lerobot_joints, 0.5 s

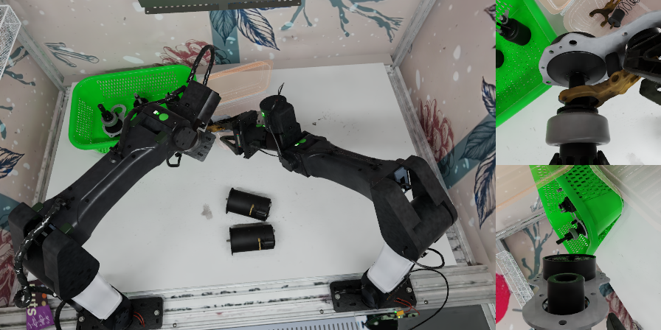R joints 33 102 64 13 -24 102, 399 29 174, 47 79 -39, -53 -10 -84, 39. L joints -37 100 94 -60 -20 -2, 364 102 195, 48 5 -88, -44 -85 -29, 26. Camera -43 -7 847, 45 -3 -89, -8 -100 -1
{"right_j1.pos": 32.7, "right_j2.pos": 102.4, "right_j3.pos": 64.5, "right_j4.pos": 13.1, "right_j5.pos": -23.7, "right_j6.pos": 101.8, "right_grip.pos": 42, "left_j1.pos": -37.0, "left_j2.pos": 100.5, "left_j3.pos": 93.6, "left_j4.pos": -59.9, "left_j5.pos": -19.8, "left_j6.pos": -1.9, "left_grip.pos": 28}

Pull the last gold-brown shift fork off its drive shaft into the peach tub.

{"right_j1.pos": 33.6, "right_j2.pos": 104.1, "right_j3.pos": 67.3, "right_j4.pos": 13.3, "right_j5.pos": -22.9, "right_j6.pos": 102.6, "right_grip.pos": 43, "left_j1.pos": -37.0, "left_j2.pos": 100.5, "left_j3.pos": 93.6, "left_j4.pos": -59.9, "left_j5.pos": -19.8, "left_j6.pos": -1.9, "left_grip.pos": 0}
